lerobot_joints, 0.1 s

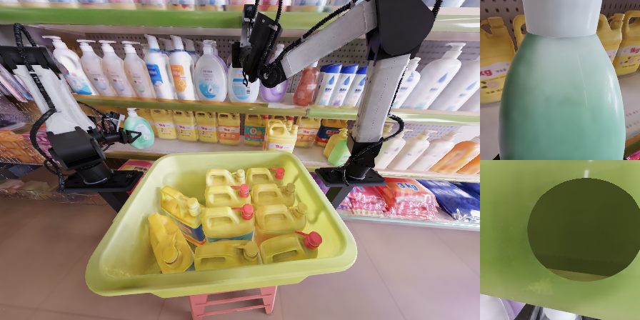R joints 66 104 72 55 60 -21, 325 -49 511, 98 7 19, 7 -100 2, 36. L joints 39 133 37 66 62 27, 380 535 147, 87 -44 -23, -45 -89 -1, 62. Camera -326 -5 495, 79 -5 -61, -5 -100 2
{"right_j1.pos": 66.0, "right_j2.pos": 104.5, "right_j3.pos": 71.5, "right_j4.pos": 54.9, "right_j5.pos": 59.9, "right_j6.pos": -20.7, "right_grip.pos": 38, "left_j1.pos": 39.0, "left_j2.pos": 133.5, "left_j3.pos": 37.4, "left_j4.pos": 66.5, "left_j5.pos": 62.4, "left_j6.pos": 27.4, "left_grip.pos": 65}

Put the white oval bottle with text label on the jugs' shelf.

{"right_j1.pos": 66.0, "right_j2.pos": 103.1, "right_j3.pos": 72.7, "right_j4.pos": 53.1, "right_j5.pos": 60.0, "right_j6.pos": -21.2, "right_grip.pos": 0, "left_j1.pos": 41.7, "left_j2.pos": 136.1, "left_j3.pos": 44.5, "left_j4.pos": 62.1, "left_j5.pos": 62.0, "left_j6.pos": 24.9, "left_grip.pos": 22}
